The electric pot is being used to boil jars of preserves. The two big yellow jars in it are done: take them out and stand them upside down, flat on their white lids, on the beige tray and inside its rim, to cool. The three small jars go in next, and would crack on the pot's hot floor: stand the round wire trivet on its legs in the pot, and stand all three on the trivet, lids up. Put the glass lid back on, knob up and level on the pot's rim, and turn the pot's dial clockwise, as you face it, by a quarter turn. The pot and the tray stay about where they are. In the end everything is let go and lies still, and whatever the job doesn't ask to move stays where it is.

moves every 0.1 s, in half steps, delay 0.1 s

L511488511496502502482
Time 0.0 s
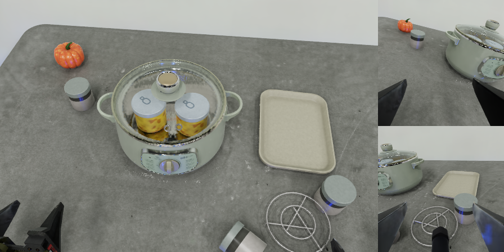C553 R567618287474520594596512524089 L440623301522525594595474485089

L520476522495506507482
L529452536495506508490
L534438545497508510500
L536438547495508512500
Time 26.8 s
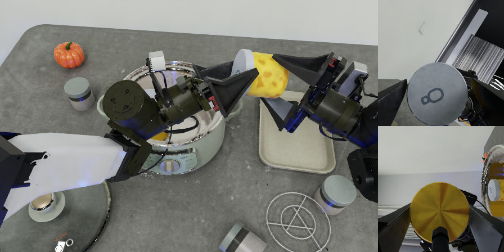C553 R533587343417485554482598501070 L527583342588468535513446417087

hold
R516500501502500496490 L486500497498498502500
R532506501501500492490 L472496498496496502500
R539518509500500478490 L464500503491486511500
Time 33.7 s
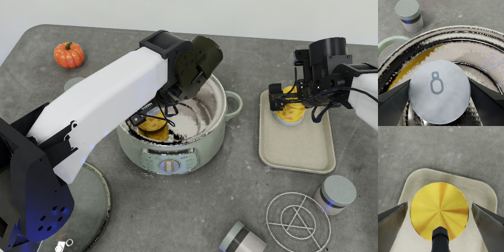C553 R566639375495582557600500508088 L479624360458577548575500566074

R495444494495498516500 L498422496506508495490
R486456483491494529500 L500424496509508489490
R486464479489494537500 L502426498511506483490
R480468476488492541500 L514442497512502473490
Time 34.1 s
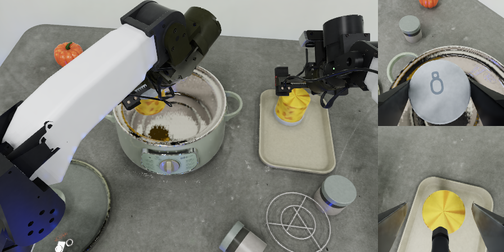C553 R564628374485582555599512510088 L479610360463577553577493564074

R474466476490492543500 L524458496511502467490
R470466475490492543500 L537468493515504463490
R470464475490492543500 L545474492519504462490
R472464474490492543500 L553476491523506460490
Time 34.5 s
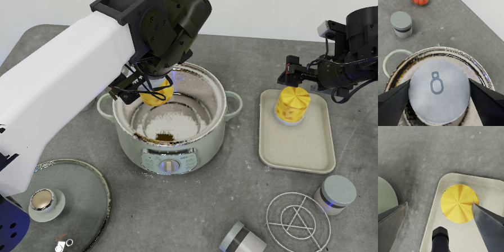C553 R560622370461578549592538511088 L483603358478578559575475562074

R472464474490492543500 L556476493524508458490
R471464472490492543500 L554472495524508458490
R471462472490492543500 L554468495524506458490
R471462472490490543500 L556468493524506458490
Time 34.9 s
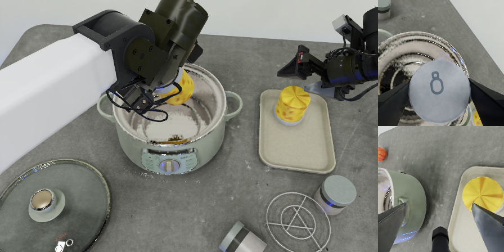C553 R556615366440568543578561512088 L491600355498573569568451554074

R471464472490490543500 L556468493524508458490
R471466472490492543500 L556466493524508458490
R474464474492492543500 L554464493526508458490
R474458476492492543500 L555464491526508456490
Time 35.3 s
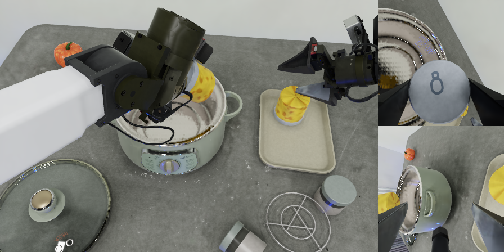C553 R552609362423552536559580510088 L500598352516562577556430545074

R476458476492492543500 L556462493526508456490
R476458476492492543500 L553460491526510456490
R476458476492492545500 L553456489526510456490
R476456476494492545500 L553454489526510458490
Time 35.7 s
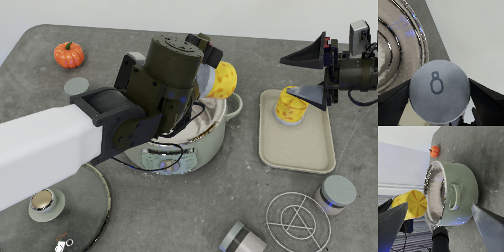C553 R547603357411532531535593506088 L508595350531546583539414533074

R478454478494492543500 L553454489526510458490
R487466487498494526500 L536462493517508470490
R487468487498494524500 L532464493516506473490
R487472485496494524500 L529470491516506473490
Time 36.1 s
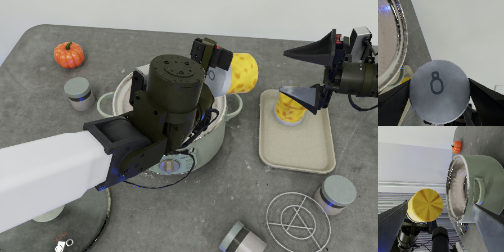C553 R545597354405513528514599502088 L516591348541529586522405521074

R485470485498492524500 L531472489518506472490
R489474489499494516500 L522474494514506481490
R491484489497494514500 L512474499509504487490
R491490489495496514500 L506478499505504493490
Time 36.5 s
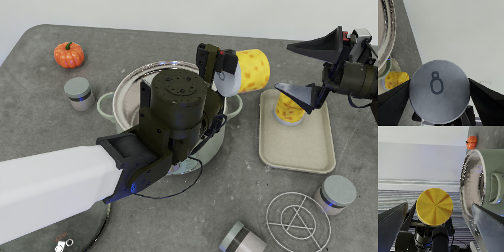C553 R543593352403500526501600502088 L520590347545519587511402515074

R489490487495496514500 L506484499504504496490
R489486489495496514500 L506484499506504495490
R491486491495496516500 L506484499506504495490
R493490495495498512500 L504486500504502496490
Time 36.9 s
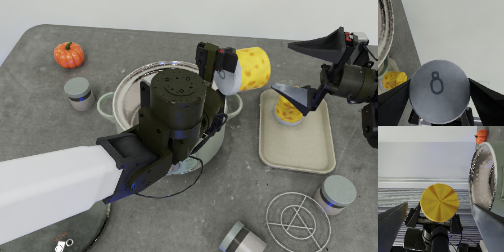C553 R541591350403492524492600499088 L520589347546517587510401514074

R496494496497500508500 L502492498
R498496502 L502496500
L502496500
R498504504 L502496500
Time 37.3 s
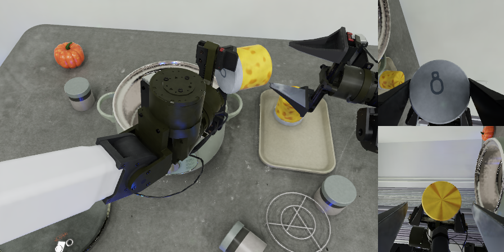C553 R541589349403488523488599498088 L520588347546516587509401513074

R498504504
R500504504
R500502502
hold
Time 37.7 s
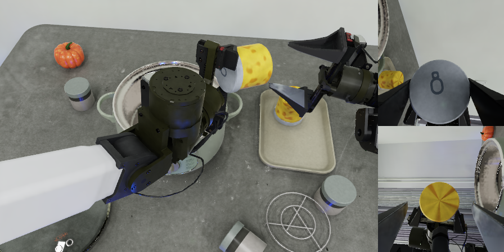C553 R541590350404488524487599498088 L520587347546515587508401513074

hold
R482496500
R464494497500498498500
R453490496
R461492495
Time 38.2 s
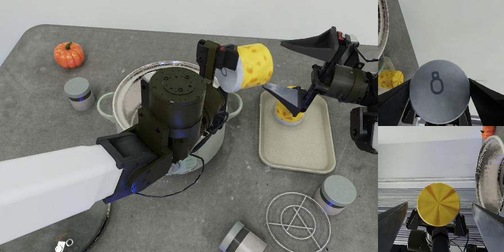C553 R536589350403488523487599496088 L520587347547515587508401513074

R470496499
R484498499
R486496497
R486494495
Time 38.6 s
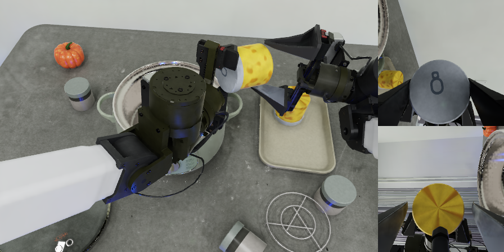C553 R531589350403489523488599496088 L520587347547515587508401513074

R484494495
R486496495
R488496497
R486496497
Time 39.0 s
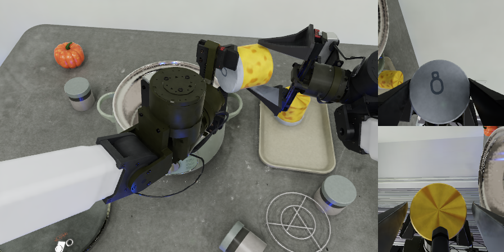C553 R528588349403489523488599496088 L520587347547515587508401513074

R488494497
R494496497
R500496498
R502496498504500500460
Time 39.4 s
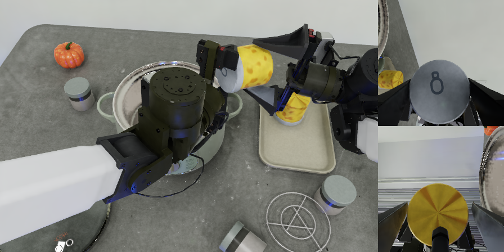C553 R526588349403489523488599496088 L520587347547515587508401513074

R502496496504500500460
R500496496504500500460
R500498496502498500460
R500498498502498500460
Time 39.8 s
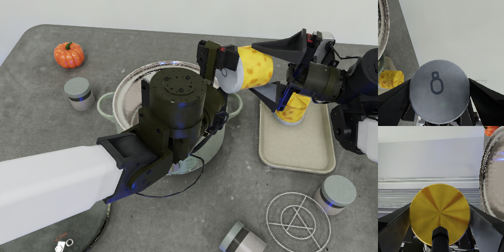C553 R526588349403489523488599496070 L520588347547516587509401513074

R500498496502498500460
hold
hold
hold
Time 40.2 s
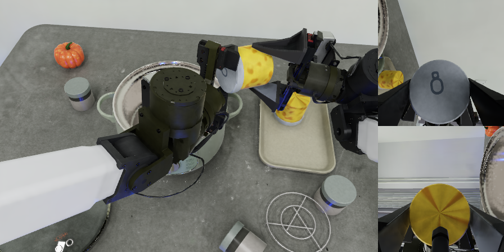C553 R526588349403489523488599497070 L520587347547515587509401513074

hold
L498500500500500500515
L498500500500500500515
L498502500500500500512
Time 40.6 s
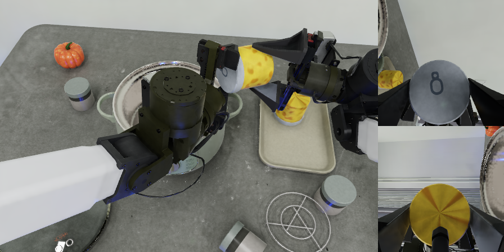C553 R526588349403489522488599498070 L520587347547515587508401512081

R501498508 L500508498
R501498508 L500508498
R501500508 L500508498
R501500506 L500508498
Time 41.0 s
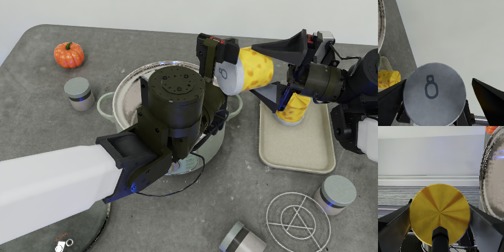C553 R526588348403489521488599498070 L520586347547514587507401512087

R515502509502502498490 L485506491499502506500
R531504513503500494490 L471504485499504508500
R539516511512496481490 L485516471498512520500
R541528508521494470490 L507532461499518530500
